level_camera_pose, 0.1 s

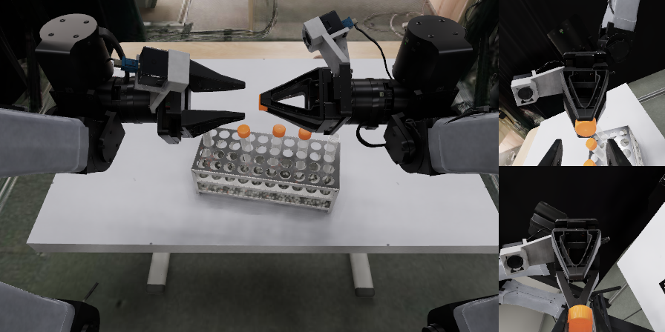R 26 312 327, -100 1 1, 1 88 47, 20. L -18 308 326, 100 0 0, 0 48 -88, 38. Camera 549, 0 81 59, 100 0 0
R506578332400501501501588547020 L495577331600500500500548412038

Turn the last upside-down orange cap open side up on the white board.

R506577332400501502501588548009 L495577331600501500500548412036
